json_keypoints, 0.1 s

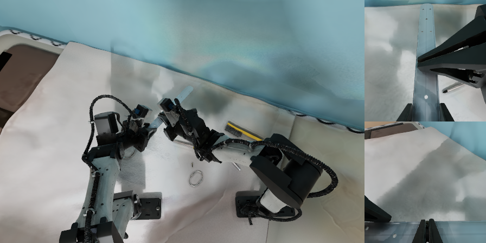R 309 125 117, 58 71 -40, 75 -66 -8, 5. L 265 164 116, 54 -57 -61, -63 -76 15, 31. Camera -7 53 867, 36 0 -93, -2 -100 -1
{"right": {"points": [239.1, 39.9, 164.6, 299.7, 133.3, 118.1, 318.4, 116.8, 116.2]}, "left": {"points": [199.7, 232.3, 189.7, 248.8, 144.3, 119.8, 281.0, 183.1, 112.2]}}

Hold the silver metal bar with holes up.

{"right": {"points": [236.0, 36.3, 150.7, 294.8, 123.1, 91.5, 309.8, 109.9, 90.6]}, "left": {"points": [200.5, 232.7, 191.1, 259.9, 156.8, 118.9, 272.5, 172.0, 116.0]}}
